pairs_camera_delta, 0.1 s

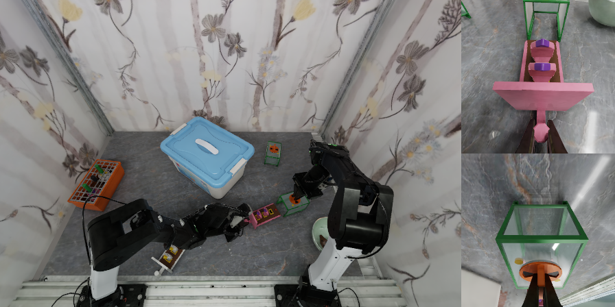R 254 168 786, -28 68 68, 35 73 -59, 6. L 54 265 786, 78 9 62, 39 71 -58, 14. Camera 803, 1 -63 -77

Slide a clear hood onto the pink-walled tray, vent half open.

R: position x=-10 y=-4 z=-3 rotation rx=+0.6 ry=-1.3 rz=-1.5 grip=-6 | L: position x=-1 y=+2 z=+1 rotation rx=-0.5 ry=-0.3 rz=+0.7 grip=-14
